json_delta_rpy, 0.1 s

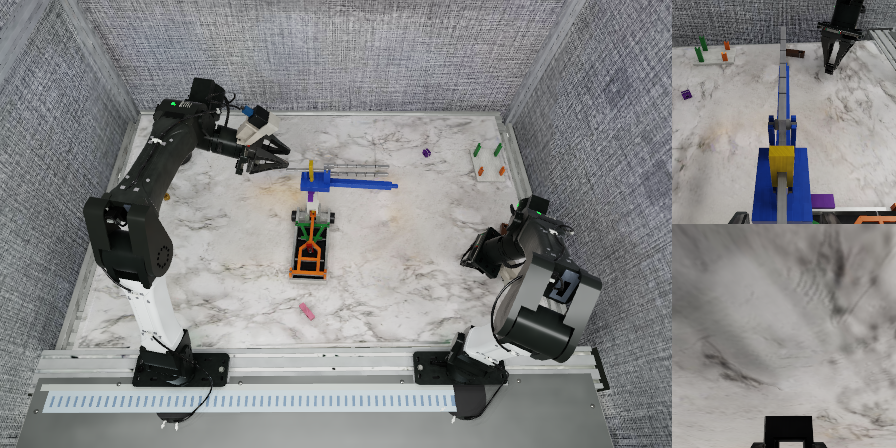R 243 -351 50, 21 33 -92, -85 53 -1, 21. L 380 78 264, -4 -93 -36, -100 5 -1, 32. Camera -144 -15 923, 48 -2 -87, -1 -100 2

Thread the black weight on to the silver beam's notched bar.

{"right": {"position": {"x": -0.7, "y": 0.1, "z": -5.1}, "rotation": {"roll": -0.1, "pitch": 0.1, "yaw": 0.1}, "grip": 0.00}}
